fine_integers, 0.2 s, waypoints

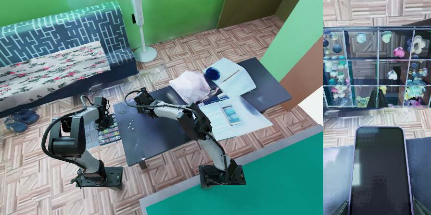R 428 97 14, 64 18 -75, 27 -96 0, 73. L 288 326 2, 16 7 -98, 31 -95 -2, 2. Camera -140 1 926, 51 0 -86, -1 -100 0
42839,9740,1420,-28220,-3935,-10732,7318,28837,32559,152,-30453,-4746,-2586,153

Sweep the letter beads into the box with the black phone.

42840,9737,1421,-28221,-3934,-10733,3225,28837,32560,152,-30454,-4748,-2586,0
